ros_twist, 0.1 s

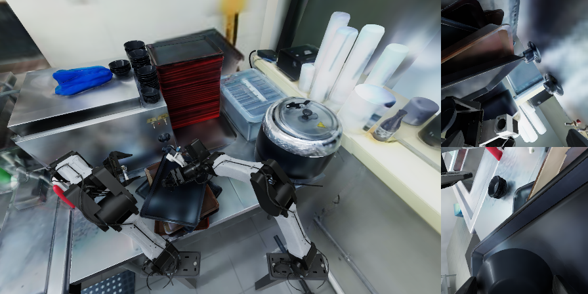R 268 264 135, -24 83 -50, 59 -28 -75, 64. L 305 407 195, 64 -59 -49, 76 40 52, 90. Camera -122 64 829, 65 -1 -76, 1 -100 2

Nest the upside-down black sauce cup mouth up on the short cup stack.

right_twist: {linear: {x: 0.062, y: 0.005, z: 0.117}, angular: {x: 0.74, y: 0.27, z: -0.05}}
right_gripper: {position: 0.061}
left_twist: {linear: {x: 0.000, y: 0.000, z: 0.000}, angular: {x: 0.00, y: 0.00, z: 0.00}}
left_gripper: {position: 0.090}
